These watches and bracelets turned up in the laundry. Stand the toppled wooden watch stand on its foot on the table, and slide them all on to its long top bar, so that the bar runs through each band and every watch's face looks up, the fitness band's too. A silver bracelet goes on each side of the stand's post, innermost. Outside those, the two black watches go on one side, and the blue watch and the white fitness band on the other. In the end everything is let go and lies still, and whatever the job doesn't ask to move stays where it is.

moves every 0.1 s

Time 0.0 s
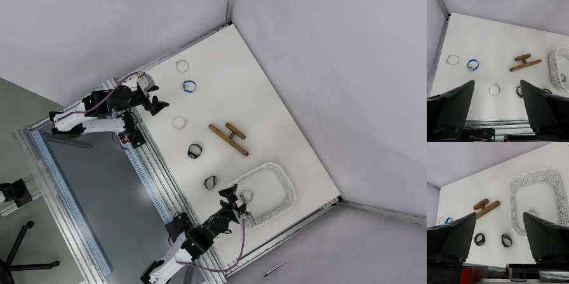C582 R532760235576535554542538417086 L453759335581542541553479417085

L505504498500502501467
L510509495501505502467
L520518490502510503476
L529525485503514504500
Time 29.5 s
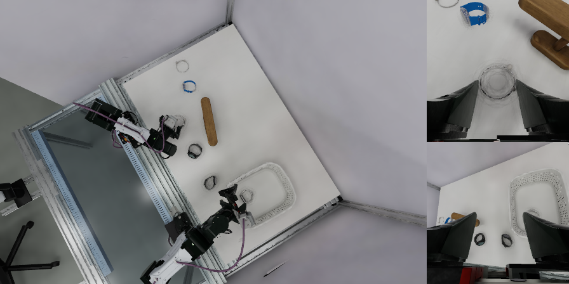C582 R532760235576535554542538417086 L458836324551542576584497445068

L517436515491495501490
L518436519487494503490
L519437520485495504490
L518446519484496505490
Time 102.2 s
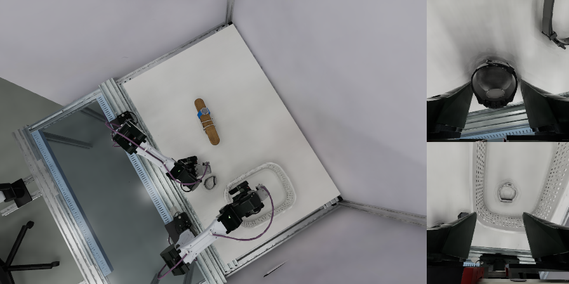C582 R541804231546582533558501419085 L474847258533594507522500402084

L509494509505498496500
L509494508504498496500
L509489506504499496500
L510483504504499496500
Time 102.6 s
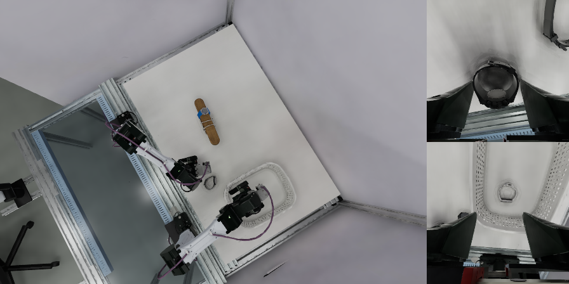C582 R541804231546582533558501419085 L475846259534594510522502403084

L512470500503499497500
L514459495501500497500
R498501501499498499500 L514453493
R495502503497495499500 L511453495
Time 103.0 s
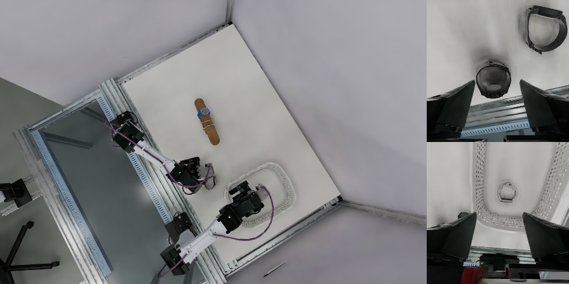C582 R541805231546582533558500419085 L479836257537593510523501403084

R489504506495488497500 L506462501
R483506509492482496500 L501471506
R478508510491478495500 L494478522
R479507510490476494500 L491477535500500500500
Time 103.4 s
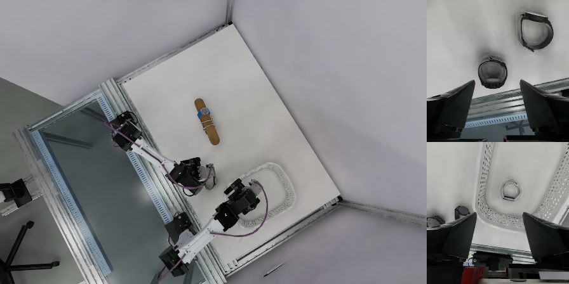C582 R536807233542584535570495429085 L479830258535593511522503403084

R486505506492482494500 L494476533
R489504506492483494500 L492472537497500497500
R489504506492484495500 L491472535496502497500
R488504507492483495500 L487476537496503498500
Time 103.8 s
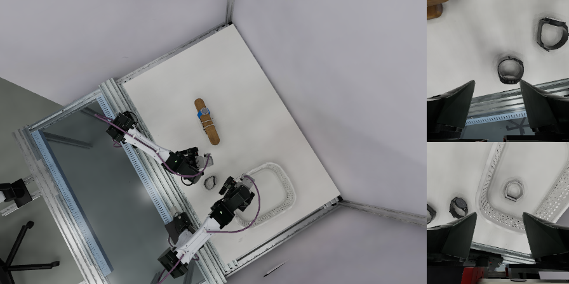C582 R531808235539584537581488443085 L477824269536592512524503403084

R486505507492482495500 L487476540496503497500
R485506506492482495500 L488475539496503496500
R485506505492482495500 L488476537496504496500
R485506506492482494500 L488477537496505496500
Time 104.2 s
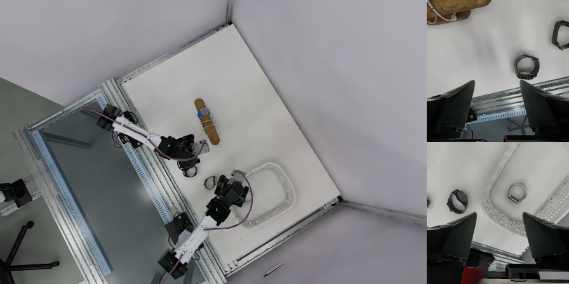C582 R526810237536585538589481458085 L474817282539591510525500403084

R485506506491482494500 L487478538497505497500
R486506506491483494500 L486480537497505497500
R486505506491483495500 L486480537498505496500
R486506505491483495500 L485480537498506496500
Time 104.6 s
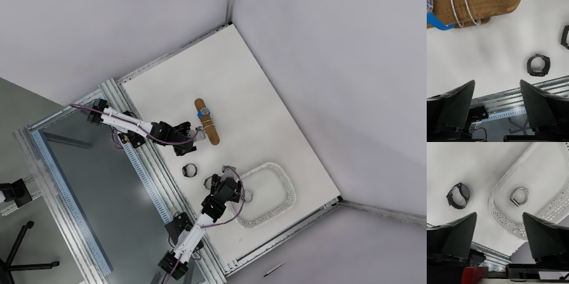C582 R521812240533586538594475476085 L471811295543590509525498403084

R486507504491483495500 L485481536499506496500
R484508503491482495500 L485481536499506495500
R484508503491482495500 L485482536500506495500
R485506503491483495500 L485483535500506495500
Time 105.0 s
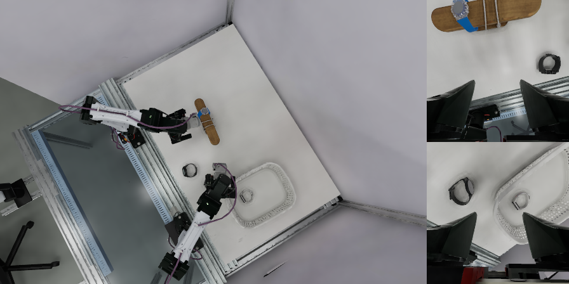C582 R516814241530588538595470494085 L467805309547588510525498403084

R485506504491482495500 L486482535501507495500
R484507504490482495500 L487482535502507495500
R484508502490483496500 L488484530502508495500
R482510503488481495500 L490486524502507495500
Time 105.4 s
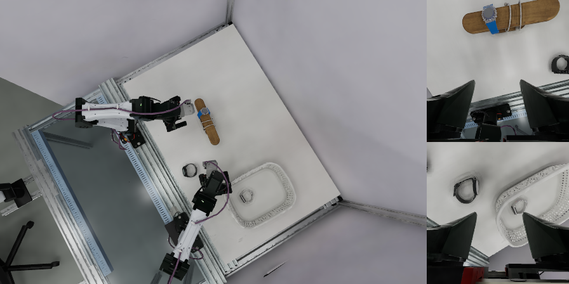C582 R512815244528588539593466512085 L462800321550586513525501403084

R480512502487479495500 L493487518501508495500
R478515503485476494500 L497490509500507496500
R477517502484475495500 L500493503499506496500
R477517502483475494500 L502494497499506496500
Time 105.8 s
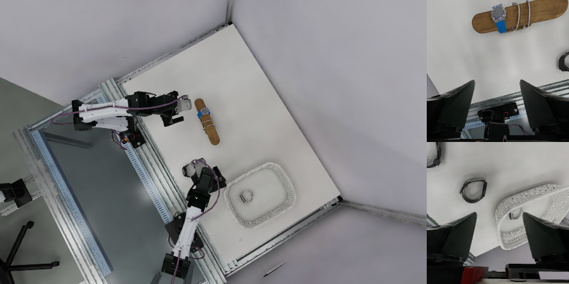C582 R505817247524590537586463536085 L460799326550585513522502402084

R478517501483475494500 L503493496498505496500
R478516501483474493500 L503493496498504496500
R478517501483475493500 L503493496498503496500
R478516501483475493500 L503493497499502496500
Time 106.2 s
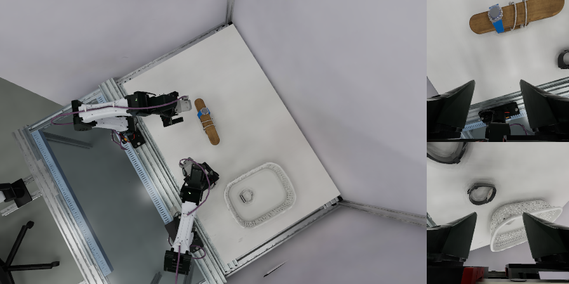C582 R498820250520592533571463560085 L460799325551585511519501402084

R478516501483474493500 L503494498499501496500
R479515501483474493500 L503496500499500497500
R479514501484474492500 L504498501
R479513502484474492500 L504499501
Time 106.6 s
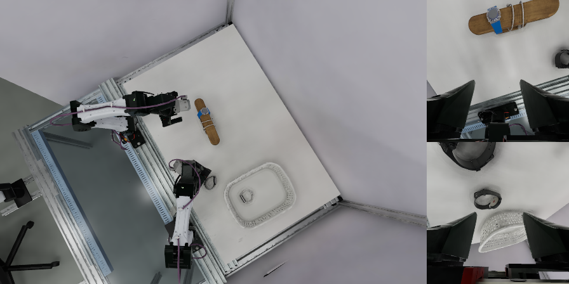C582 R490824251518594527551467579085 L460798325553584510519500402084

R479512503484474492500 L504499501
R480511503484474492500 L504499500
R480509505485474492500 L503499500
R480506507486474492500 L502499500
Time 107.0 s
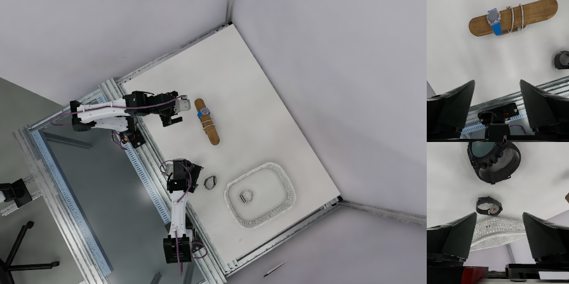C582 R483828252518596520527476593085 L461797325554584510519499402084

R480504509487474492500
R480505509487474492500
R482505507487476492500
R486503504489481493500
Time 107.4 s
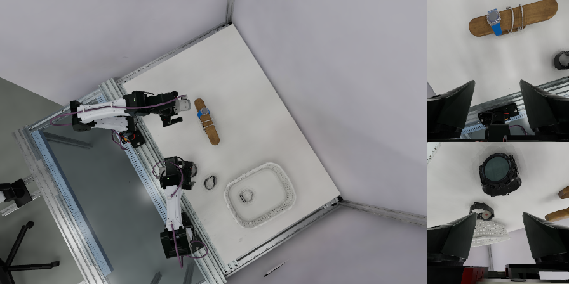C582 R477831255518597516503483599085 L461797325554584510519499402084

R489502503490484494500
R491501503491486494500
R492501502491487495500
R492501502491488495500
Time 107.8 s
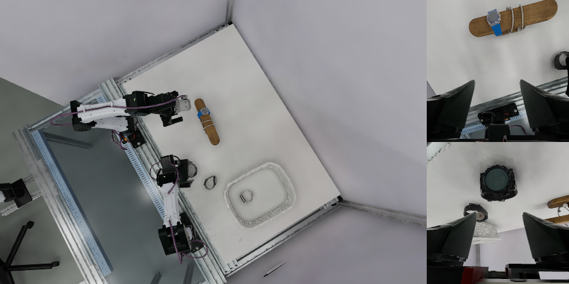C582 R474832257519597514490488599085 L461797325554584510519499402084

R493501500492489495500
R493500500492490495500
R493501500492489495500
R495500499493492496500
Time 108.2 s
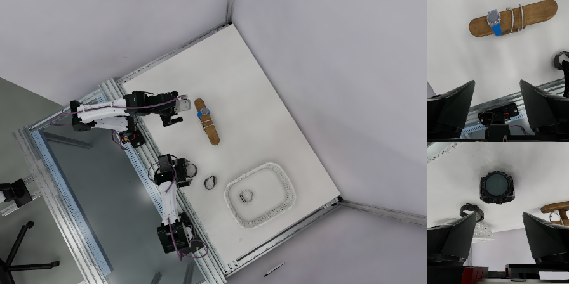C582 R472833258520597513482491598085 L461797325554584510519499402084

R497500499494494496500
R499499497495496496500
R499499497495497497500
R499499497495498497500
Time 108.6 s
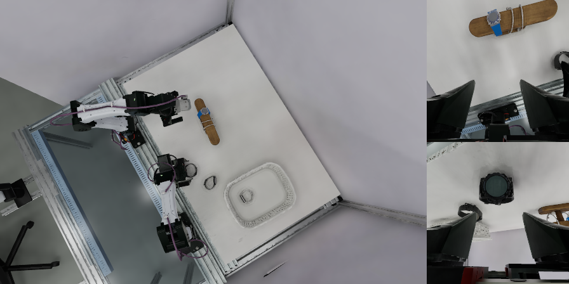C582 R472833258520597512479492597085 L461797325554584510519499402084

R500499497495498497500
R500499497496499497500
R500499497497499498500
R501499497
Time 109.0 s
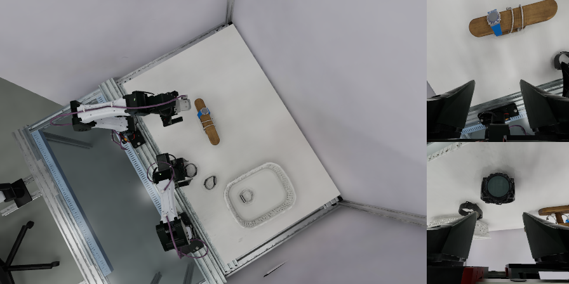C582 R471833258522597509478496597085 L461797325554584510519499402084

hold
hold
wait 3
R500503502501503500500
R501505502502506499500
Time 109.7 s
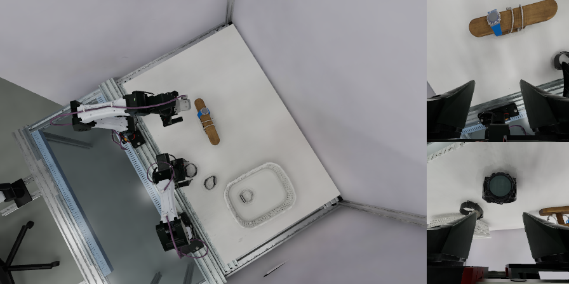C582 R472833257523597508477497597085 L461797325554584510519499402084

R501510502503507499500
R502513502503507499500
R501515503504506500500
R501518502503504500500
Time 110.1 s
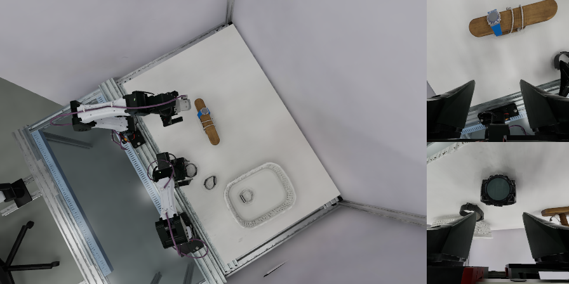C582 R472835258524597508481497598085 L461797325554584510519499402084

R502520500502503500500
R503521497501503500500
R504522497501503500500
R503520498
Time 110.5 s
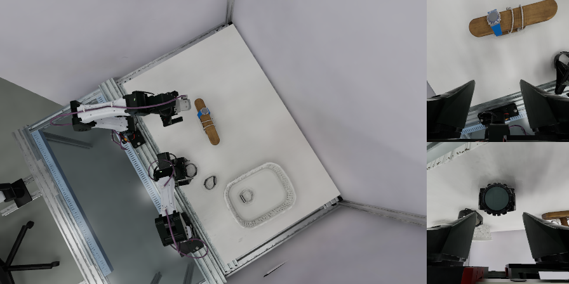C582 R472839259525597508481496598085 L461797325554584510519499402084

R503517498
R503515498
R503515497
R504516496
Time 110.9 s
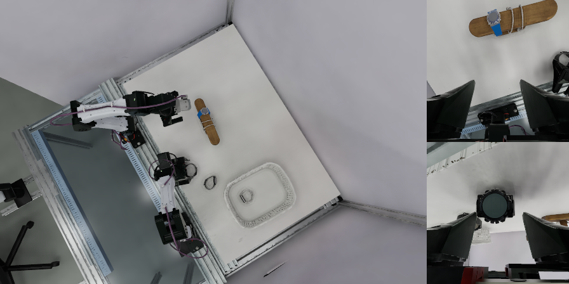C582 R472842259524597509481495598085 L461797325554584510519499402084

R504514495
R504514495
R504513496
R505512496
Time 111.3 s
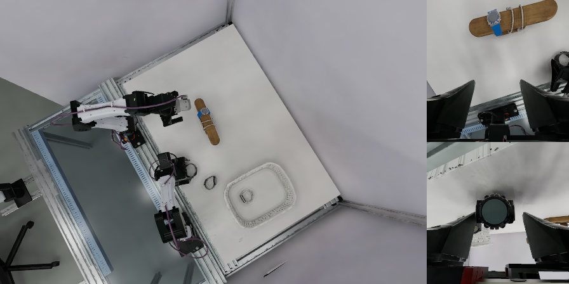C582 R472844260524597509481495598085 L461797325554584510519499402084

R505510495
R505508494
R505507494
R505507494500503500471
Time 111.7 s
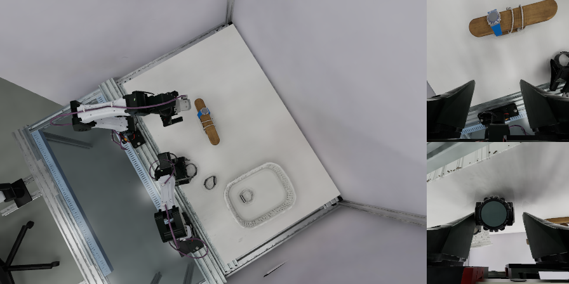C582 R472845260524597510481495598082 L461797325554584510519499402084

R505507494500503500471
R504506494500502500478
R503505496500502501487
R502504495499502501487
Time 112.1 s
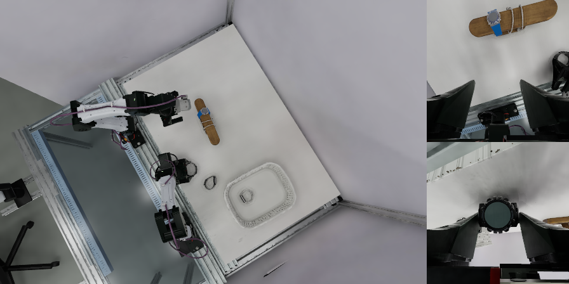C582 R473845259525596510481494598070 L461797325554584510519499402084

R502505495499502501487
R501504495
R501504495
R501504495
R501504495
R501504495
R501504495
R500504495
R501504495
R500504495
R500504495
R501504495
R501504495
R500504495
R500499495
R500493495
R500481495
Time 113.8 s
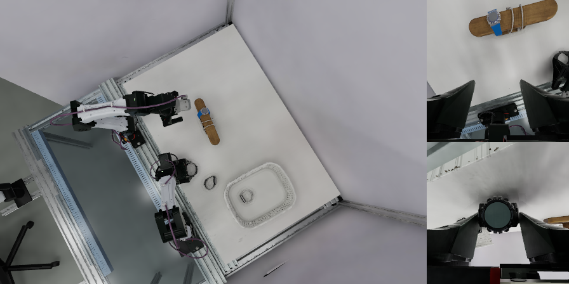C582 R473845259526596510482494598070 L461797325554584510519499402084

R500468496
R502464498500503504490
R502460505504504506490
R506467511507508511490
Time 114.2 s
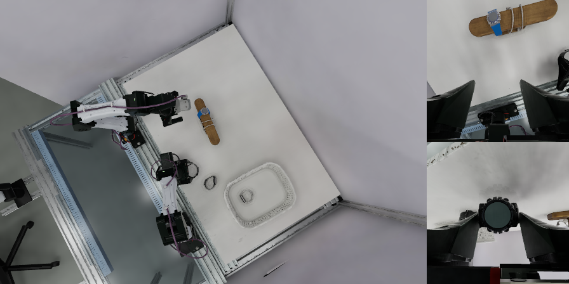C582 R475839258524597508486495599070 L461797325554584510519499402084

R509475512509512515490
R511480514510514518490
R510481517512515520490
R507479521514514520490
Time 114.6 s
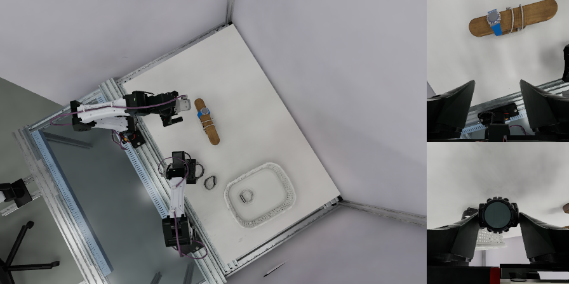C582 R482838258513599508503491600070 L461797325554584510519499402084

R506478525516514521490
R506477529518515521490
R506476531519515521490
R507475532519515521490
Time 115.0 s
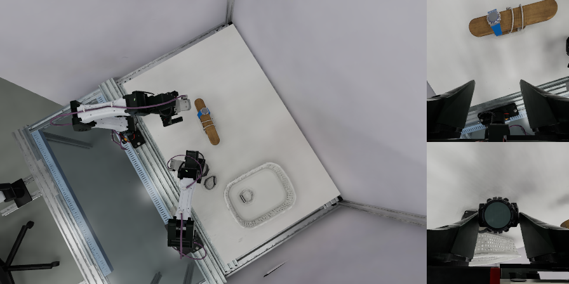C582 R488837261499599515524485596070 L461797325554584510519499402084

R506474533520515521490
R507473534520515521490
R507472534520515521490
R508471535521515521490
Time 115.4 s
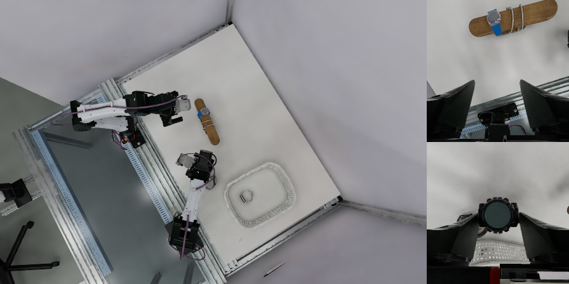C582 R493836264486595527544482588070 L461797325554584510519499402084

R508471535521515521490
R509473535521514521490
R509473535520514521490
R510473536520514521490
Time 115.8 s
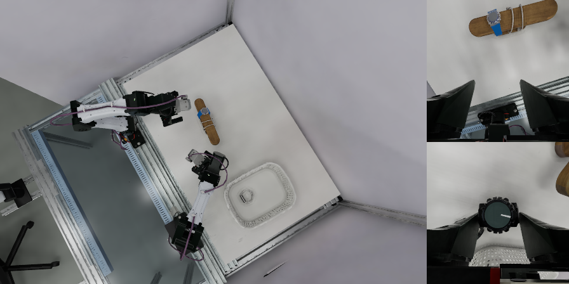C582 R499834268477588541563482575070 L461797325554584510519499402084

R510474536520514520490
R511475536520514520490
R512474536520514520490
R512475535519514521490
